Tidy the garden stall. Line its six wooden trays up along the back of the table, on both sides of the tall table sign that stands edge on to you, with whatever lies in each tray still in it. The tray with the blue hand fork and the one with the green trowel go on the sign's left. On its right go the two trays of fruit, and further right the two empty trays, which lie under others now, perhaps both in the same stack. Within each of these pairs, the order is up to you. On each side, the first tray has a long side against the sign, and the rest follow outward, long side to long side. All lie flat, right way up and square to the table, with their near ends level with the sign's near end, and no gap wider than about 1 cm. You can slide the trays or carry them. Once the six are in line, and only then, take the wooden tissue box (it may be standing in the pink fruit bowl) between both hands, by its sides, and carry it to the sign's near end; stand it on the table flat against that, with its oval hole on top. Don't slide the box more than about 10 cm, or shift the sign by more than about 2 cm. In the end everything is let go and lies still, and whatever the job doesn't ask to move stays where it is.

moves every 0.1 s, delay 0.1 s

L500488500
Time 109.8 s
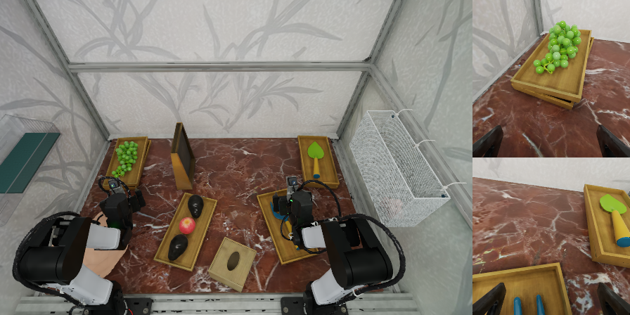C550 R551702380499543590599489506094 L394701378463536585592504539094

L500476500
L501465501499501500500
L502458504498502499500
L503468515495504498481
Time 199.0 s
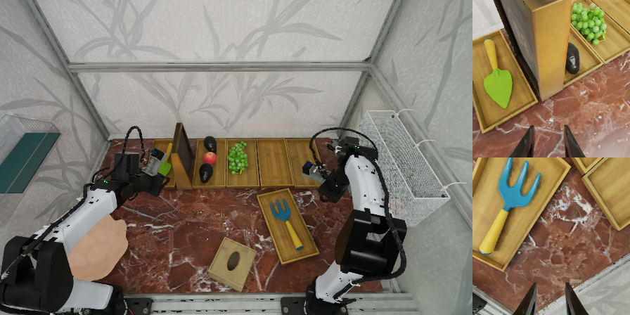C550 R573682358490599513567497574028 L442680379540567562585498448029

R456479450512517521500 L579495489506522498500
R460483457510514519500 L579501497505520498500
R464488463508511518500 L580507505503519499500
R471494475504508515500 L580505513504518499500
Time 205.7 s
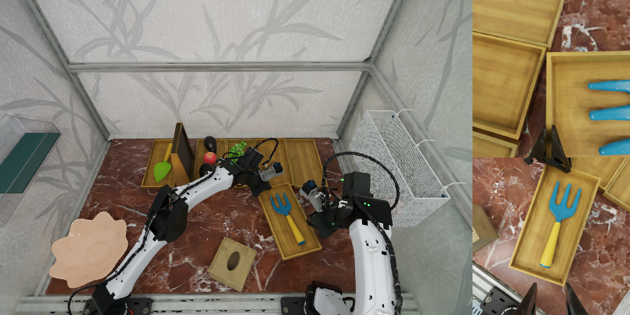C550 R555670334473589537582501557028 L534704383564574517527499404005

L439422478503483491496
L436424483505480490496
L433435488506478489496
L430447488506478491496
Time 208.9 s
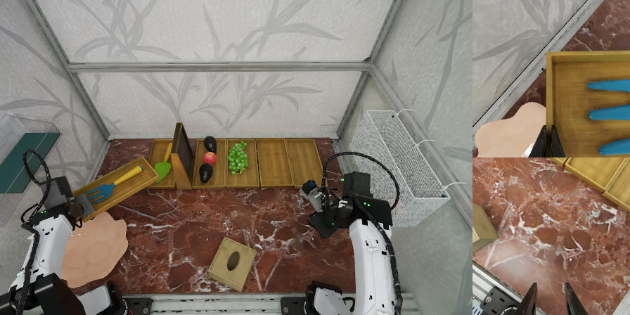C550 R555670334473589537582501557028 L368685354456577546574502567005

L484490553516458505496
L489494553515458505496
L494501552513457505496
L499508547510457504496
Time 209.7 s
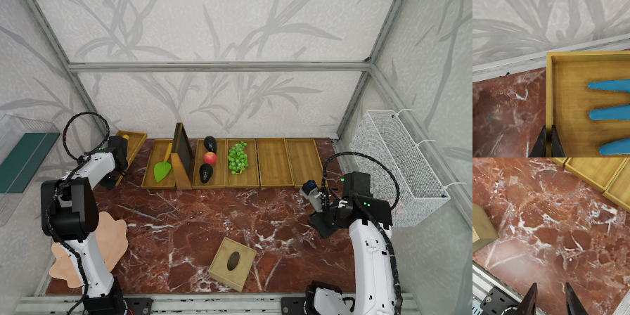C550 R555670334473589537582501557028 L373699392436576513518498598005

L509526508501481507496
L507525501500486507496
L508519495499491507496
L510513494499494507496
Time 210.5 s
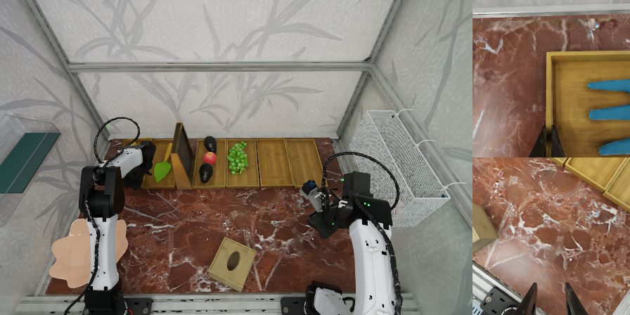C550 R555670334473589537582501557028 L385716397435576501501500600005

L501501495499498506496
L497500495498498506496
L496500495498498506496
L496500495498498505496
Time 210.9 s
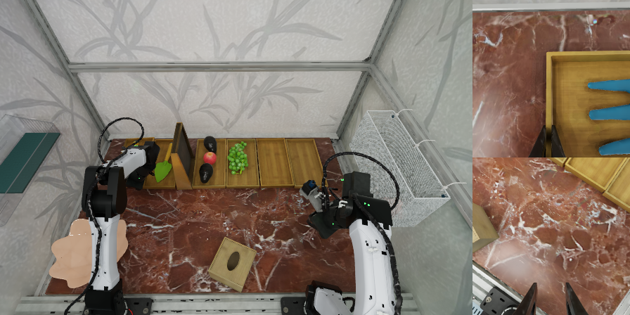C550 R555670334473589537582501557028 L387716397435576501500499600005

L496500496499498505496
L496500496499499505496
L496500496498499505496
L496499496498499504496
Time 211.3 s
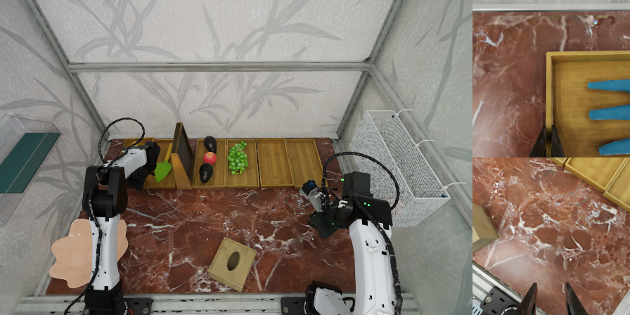C550 R555670334473589537582501557028 L387716397433575501500499600005

L496499497499499503496
L497498498
L498497500
L498497500
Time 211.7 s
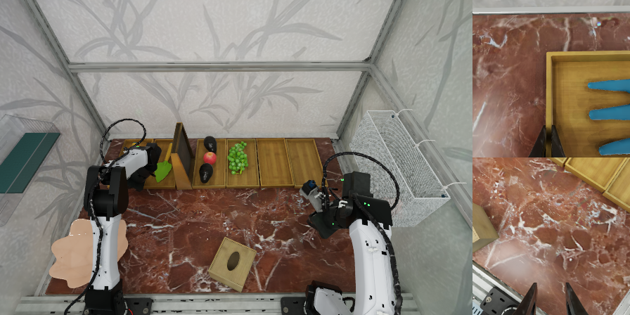C550 R555670334473589537582501557028 L387717396432573499499500600005

L498497500
L498498500
L498498500
L499498500
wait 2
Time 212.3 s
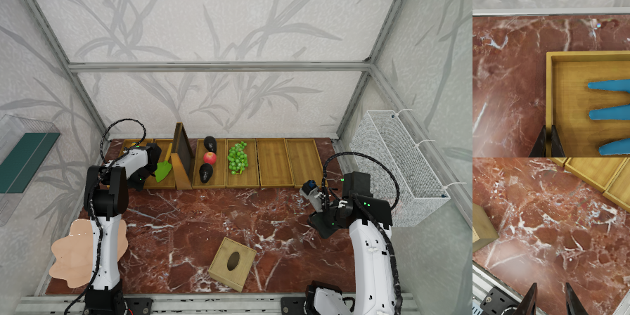C550 R555670334473589537582501557028 L386717396431573499499500600005

R495492499499501500519 L500499500500500500536
R490484498499503500519 L500499500500500500536
R479486499499513500530 L501500500499501499524
R470492499499524500520 L502501498
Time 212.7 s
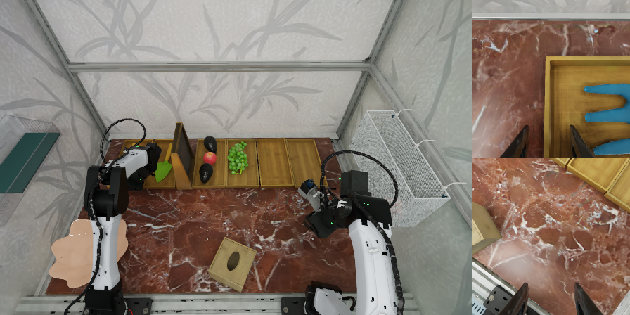C550 R553668334473589537582502557051 L386716397430571500498498600040

R454506493500532503529 L503489497497501498500
R445515492502539507519 L503477495496501498500
R443524488504543514518 L506466497499504496500
R443524488509546520509 L508458498501506494500
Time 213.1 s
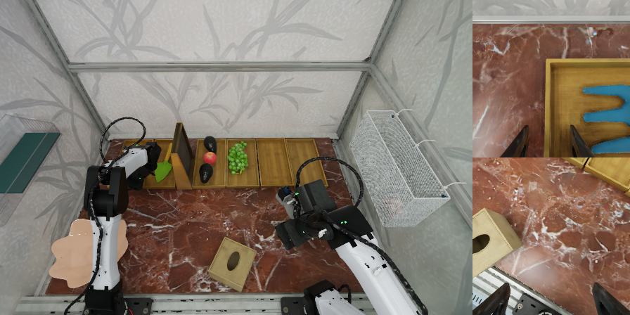C550 R535670327476590537588503548086 L386714397430571500498499600040

R442526482514546530505 L521459491505514488519
R441525477518545538500 L533467482506522483519
R444524474520542547500 L548480469505531477526
R445521472520540554500 L559486470507538473516
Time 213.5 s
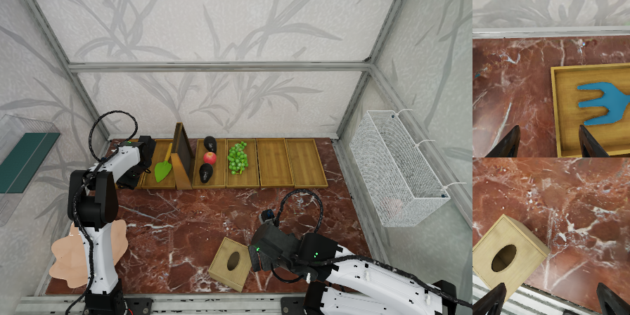C550 R519682316475585547595513528093 L389700391435576511509493599062

R452521477518534551500 L566492470507541471508
R459520483516529547500 L569494470506543471500
R473517495512523535500 L573496471504543471500
R483510504508517526500 L575498468502544472500
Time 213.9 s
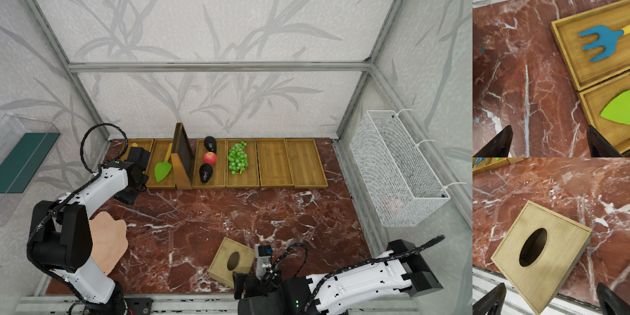C550 R507695304461567564591538516093 L405695376462587532539483591074

R490498508506512519500 L577499466500544473500
R494493507505507513500 L579499462499544473500
R496493506506504508500 L580498461498544474500
R499494506506503505500 L581497459497544474500
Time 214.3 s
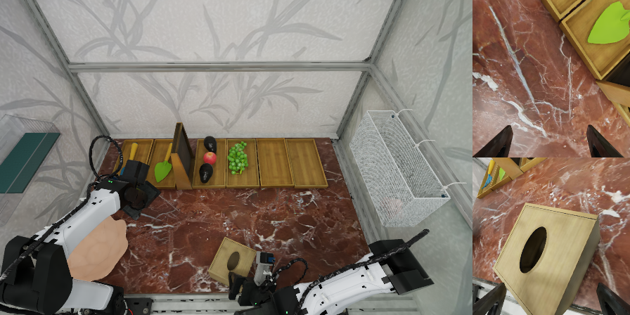C550 R504698305459560569586551507093 L424693363497592540565471571074

R501495505506503503500 L581497457496543475500
R501495505505503502500 L580498454494543476500
R501496505505502502500 L579498452493543478500
R501496505505502502500 L578498451492543478500
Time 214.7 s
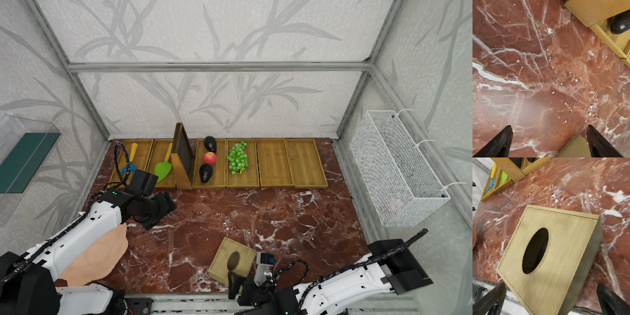C550 R504698305459558570585553507093 L445692351529590531580459544074

R501497504504501501500 L577498450491543479500
R501498502 L576500449489542480500
L575501451488541481500
L574497455489540480500
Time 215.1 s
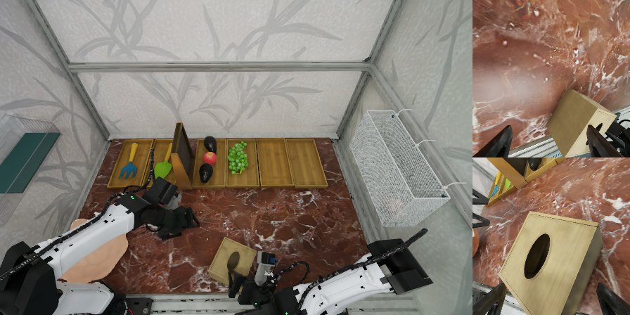C550 R504697306459554573584554507093 L465694335548587507586451515074

L567496464491535481500
L559499470493530482500
L543504479494522486500
L531507485495515488500
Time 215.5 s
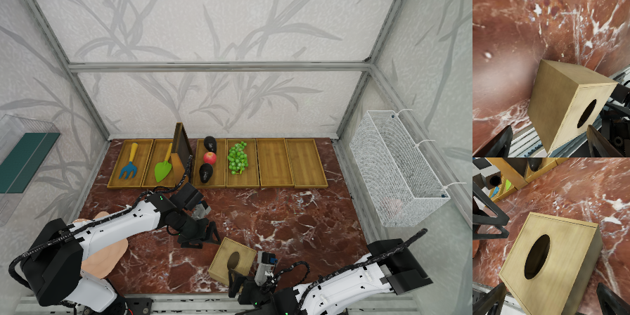C550 R505697306459554573584554508093 L482697325554582482583445494074

L521502491496510489500
L517497494497507490500
L514495494497506491500
L513495494497506492500
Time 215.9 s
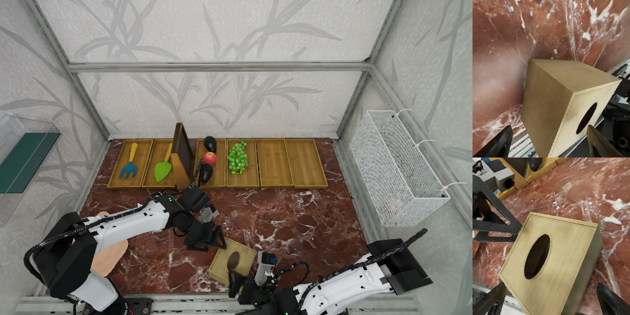C550 R505697306459554573584554508093 L485699323555581477581442490074

L512495493497506492500
L512495493497506492500
L511495494497505493500
L509495496498503494500
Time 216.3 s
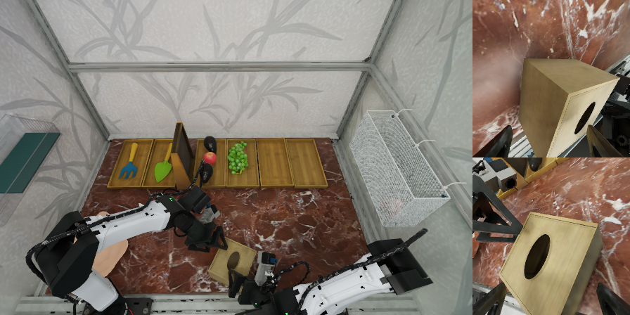C550 R505697306459554573584554508093 L486700322556579475579440489074

L506495497498502496500
L504496499499501497500
L502498500
hold
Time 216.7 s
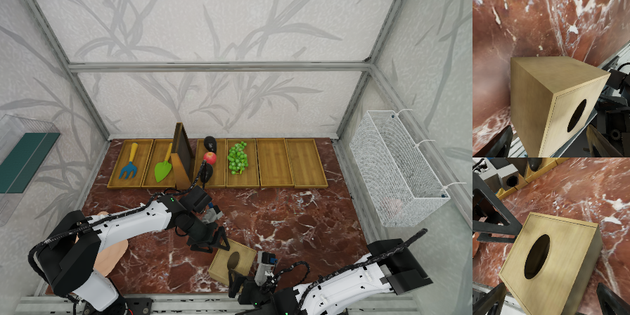C550 R505697306459554573584554508093 L488698322559576472576436488074

hold
hold
R494503503499501500500 L503501498
R488505506499502500500 L508501495500502501500
R486504506 L510501494
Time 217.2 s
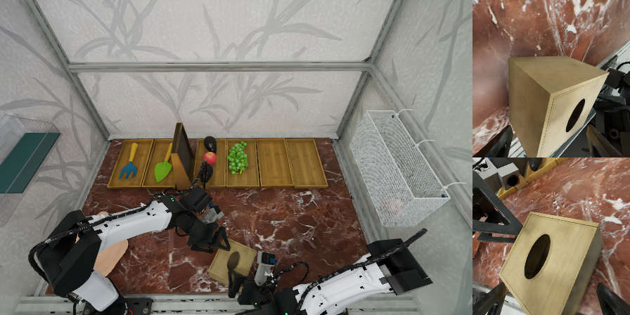C550 R504697306459554574584554507093 L489698321559575472576436487074

R486500505 L509501496
R488497502 L504501499
R490495501499499503500 L501501501500497501500
R492495500 L500501502500497501500
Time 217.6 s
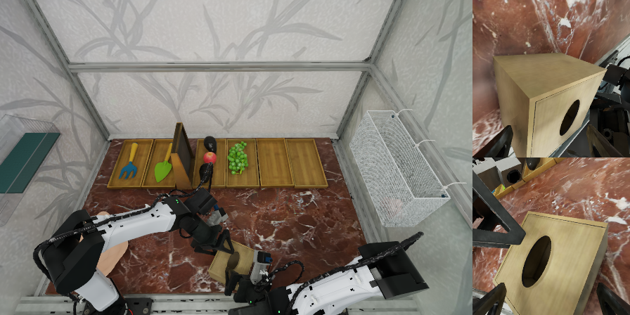C550 R502699308461555574585552506093 L492698319559575470575435484074

R494496500 L499501502500497501500
R495496500 L499502501500498502500
R495496500 L498502501
R495497500 L498502501
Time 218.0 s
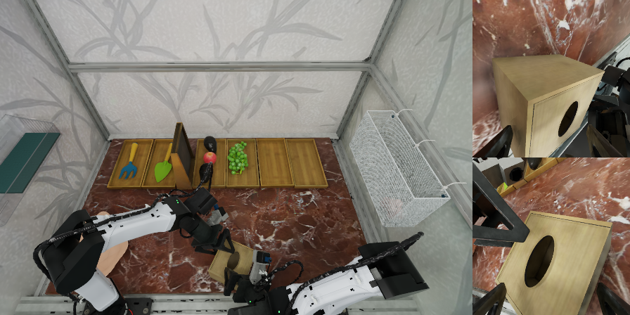C550 R501699308460554574585553507093 L492698319559575471575435485074

R495497500 L498502501
R496496500 L498502501
R497497499 L498501500
R498498499
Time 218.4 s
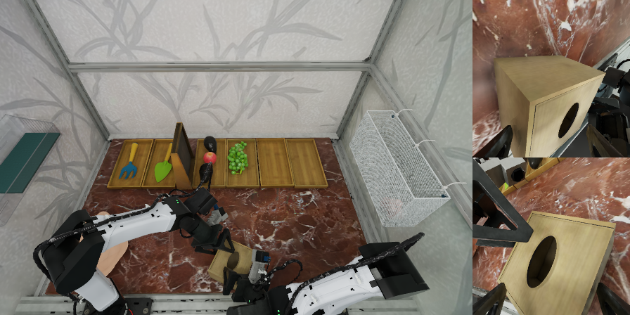C550 R501698308460555574584553507093 L492698320559576471575436486074

hold
hold
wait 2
R497499501500501501500 L502499497499500499500
R494498501499501502500 L506497495499501498500
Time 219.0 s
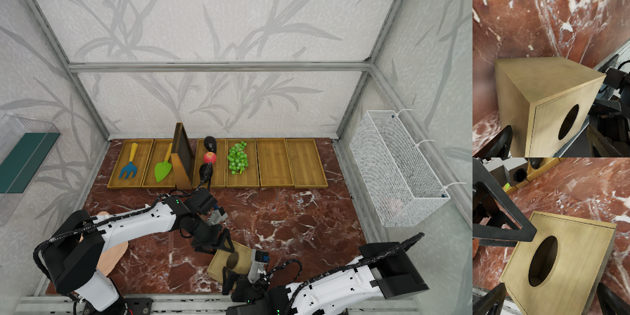C550 R500698308460555573584553507093 L492698320558576472576436486074

R491497500499500504500 L508496494499502497500
R490495499499500506500 L510495493499502496500
R488493499499500508500 L511493493499503494500
R487491499498501509500 L513491492498504493500
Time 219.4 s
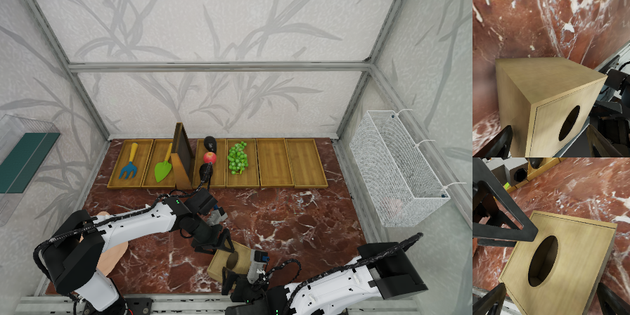C550 R500698308460555574585552507093 L492699320558577472577437487074

R488481500499501509500 L511480491498504493500
R490471500500501508500 L510469489498504493500
R488463501500500508500 L509459491498504492500
R488458502500500509500 L510450495500504490500
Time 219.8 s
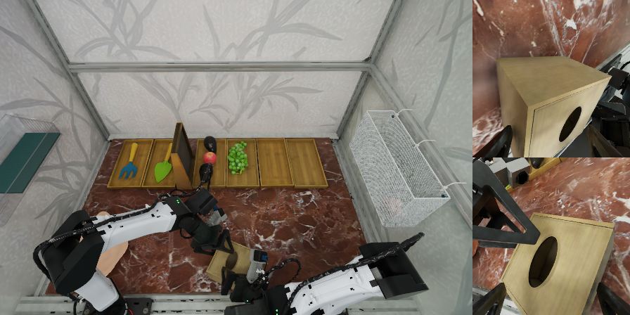C550 R499696308460556573585552507093 L491698319556577471578439487074

R475460505499496512500 L504452501500502488500
R463462506498492514500 L498457507500501488500
R450467513499487514500 L486467511499498488500
R441469517500483513500 L478473512497497488500
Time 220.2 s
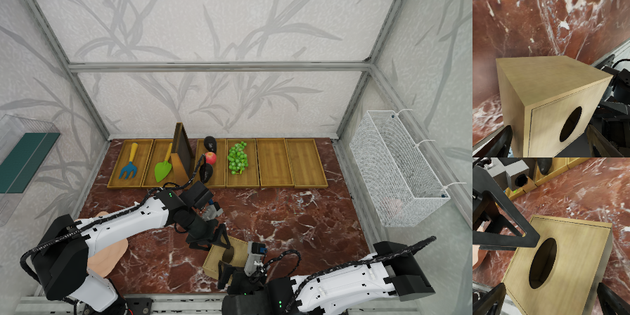C550 R496688310458556572584554508093 L487690321556578473579439489074

R437469521502481513500 L472478513497495488500
R433468521503479514500 L468484511496495489500
R433467522504477515500 L467488512497495490500
R434466523505477515500 L468488513497495491500
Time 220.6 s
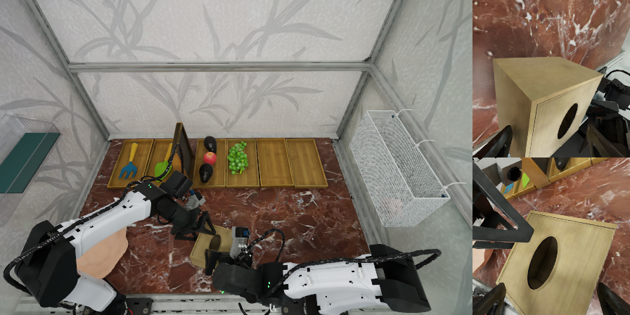C550 R485687319451557566583553516093 L475687330561577481578438499074

R435465525505477515500 L470487517498495490500
R435465525506478515500 L471486519499494490500
R437465526506478515500 L473487524499494490500
R438465527507479515500 L476488529499494490500
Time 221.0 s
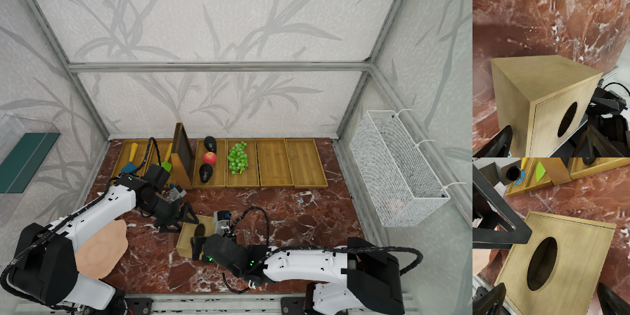C550 R473688330443558558581553526093 L462687338563577488578438510074

R441466530507480515500 L478488532500495490500
R443467531507480514500 L479490533500496490500
R446468533506481514500 L481491534500497490500
R449470534506482513500 L483492536500497491500
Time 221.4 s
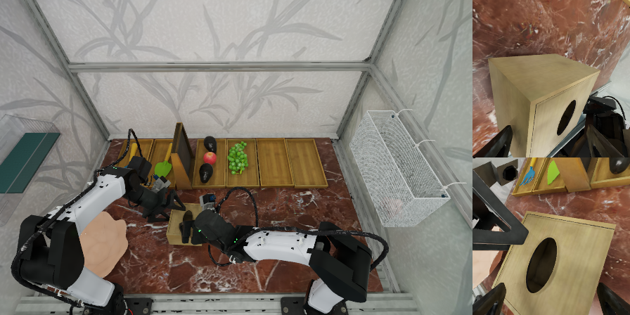C550 R462689343438558553578553534093 L451687350564576495576438519074

R454472536506484513500 L488493539500499491500
R458475538506486512500 L492495541500500491500
R462477535507488513500 L496498539500501491500
R464478531507489513500 L498501536500501491500
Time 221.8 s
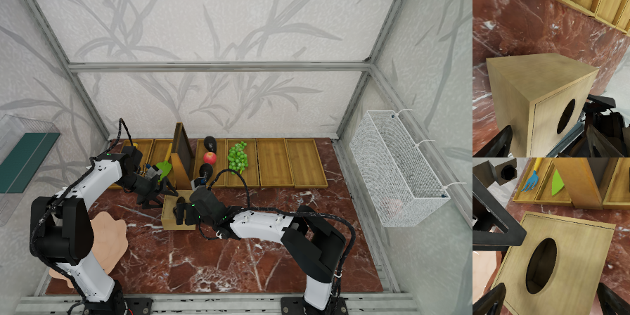C550 R455690359435558549576553538093 L443688364564577498575438522074

R466481520507490513500 L500505527502502491500
R467483512507490513500 L501508523504502491500
R471489504506491513500 L503513513503502491500
R473493500505491512500 L505517509503502491500
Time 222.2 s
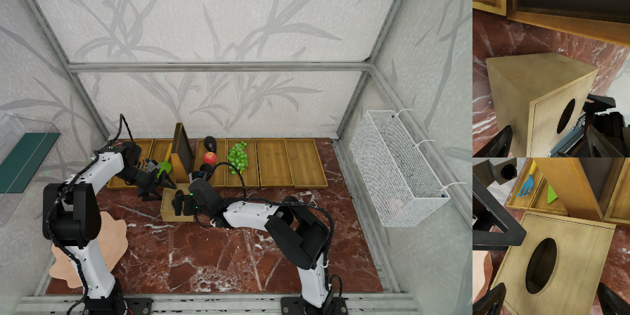C550 R452695367434558549575553539093 L440693373564577498575438522074

R475494498505492512500 L506518505501502491500
R477495497504492511500 L506519500499501491500
R484498497503493508500 L505515498498501493500
R490502497501495505500 L505510496498501494500
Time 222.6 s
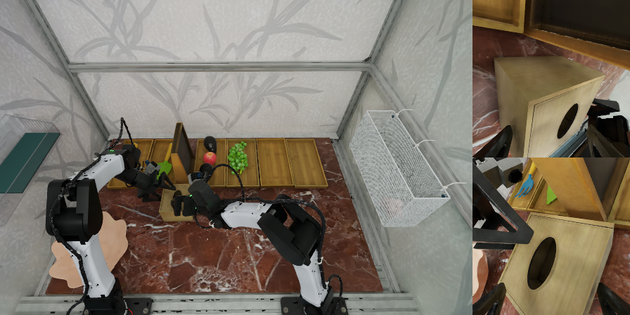C550 R450698369433556549574553540093 L438699375564576500575437522074

R498504496500496503500 L501509495498502496500
R504507495499497501500 L497509494497502497500
R512498495500497502500 L490503494497502497500
R517486494502497504500 L484496495497502497500
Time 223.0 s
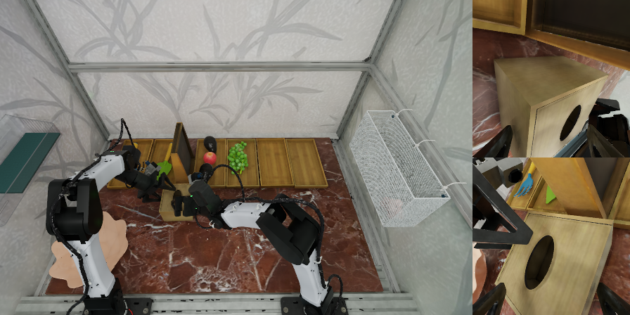C550 R451700368433556548574553540093 L438700375565576500575437521074

R528476489501497503500 L475491487500500499500
R536467485500498502500 L469488479503499502500
R535458480500497502500 L471492470509496508500
R532455476501497502500 L475492467515495514500
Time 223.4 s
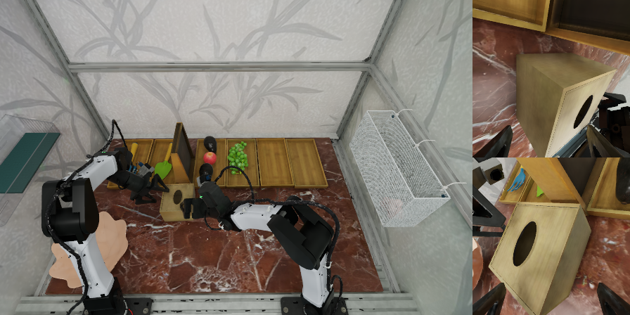C550 R460698366435559548576553539093 L431699372564577501575438522074

R523462477501497502500 L490494466521494516500
R517471479501497502500 L501497468523493517500
R509484486500497502500 L510504472525492515500
R505494490500497501500 L516507477526492514500
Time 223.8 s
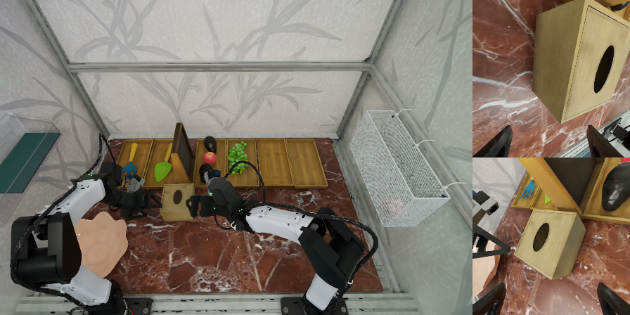C550 R467685361433556549574553540093 L429698356552584517583446516074

R502498494 L521512486527491510500
R500496496501498502500 L524515493528491507500
R499495498502498503500 L527518503524492504500
R498495499502499503500 L528517511521493501500
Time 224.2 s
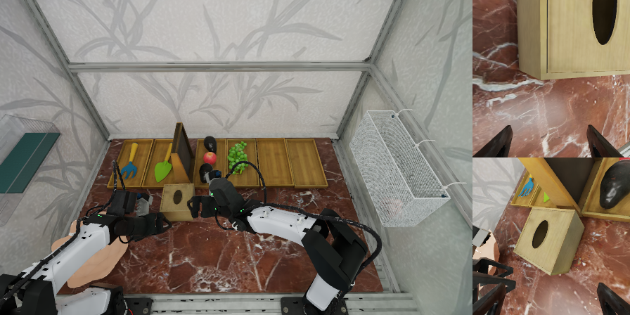C550 R468685360434558548575553540093 L438704342543584535588453505074

R497494501503499503500 L524511519515495499500
R497495502503499503500 L520506521510496498500
R497494502503499503500 L511499521507496498500
R496494501503499503500 L505496517507497498500
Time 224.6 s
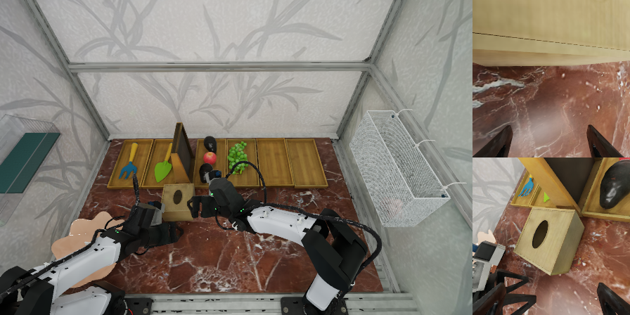C550 R468685360434558548575553540093 L446711342541581541589454501074

R496494501503499503500 L503492514507497498500
R496495501503499503500 L502493512506498499500
R497494502503499503500 L501495509505499499500
R497495501503499503500 L501495509504499499500
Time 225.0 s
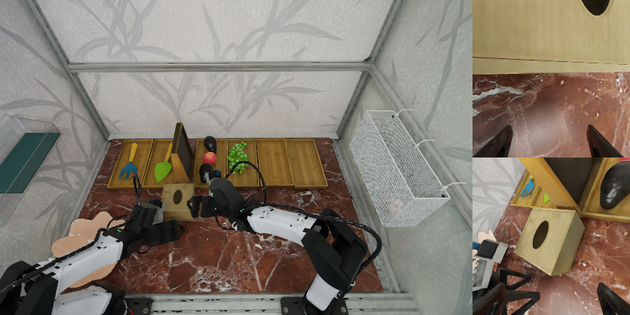C550 R468685360434557549575553540093 L447711344541580544589454502074

R498497500 L501496507504499499500
L500497505
L500499503
hold
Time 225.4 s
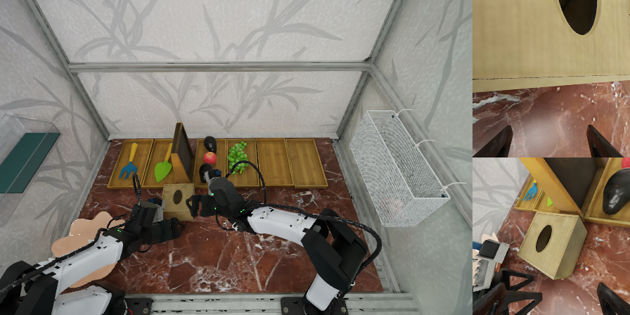C550 R467684361432554550573554541093 L447709346542578547588453501074

hold
L499502498
L499502498
L499502498
L499502498
L499502498
L499502498
L500501498
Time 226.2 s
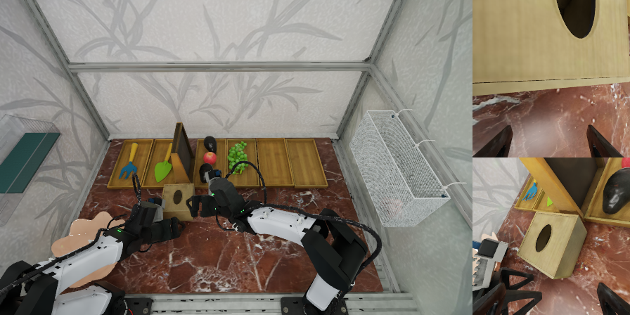C550 R467684361432554550573554542093 L447709346541578548588453501074

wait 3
L499501508
L498500517
L499499525
L502490535504502499500
